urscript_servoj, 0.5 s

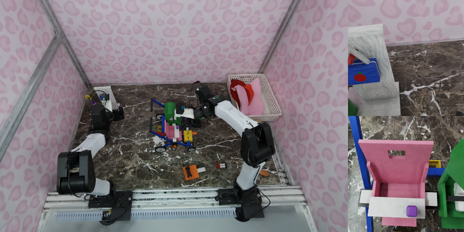R joints 23 102 82 -50 -41 -61, 318 -44 170, -3 70 -71, 100 4 0, 28. L joints 4 81 39 22 3 4, 429 324 180, 94 1 -35, -1 -100 -4, 90. Camera -178 11 986, 55 -1 -83, -2 -100 0
servoj([0.4078, 1.7791, 1.4384, -0.8783, -0.7092, -1.0718]) # right
rq_move(180) # right
servoj([0.0655, 1.4153, 0.6846, 0.3815, 0.0544, 0.0630]) # left
rq_move(15) # left

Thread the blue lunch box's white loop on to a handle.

servoj([0.1755, 1.7612, 1.5454, -0.7086, 0.0892, 0.1205]) # left
rq_move(35) # left
